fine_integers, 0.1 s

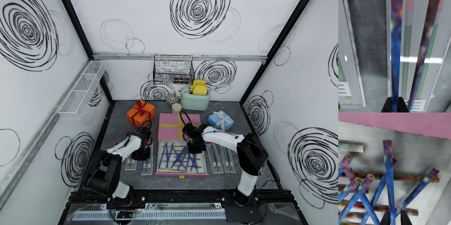R 248 -84 51, -2 -1 -100, 13 -99 1, 15. L 211 239 39, -3 1 -100, 5 -100 -1, 6. Camera -117 97 884, 64 -2 -77, -1 -100 2
24797,-8363,5082,31228,2016,-334,1453,21132,23900,3911,-31329,-815,397,573

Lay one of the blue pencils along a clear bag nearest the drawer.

24837,-8357,3834,31287,2299,-314,1562,21899,23588,2646,-31434,-437,9,0
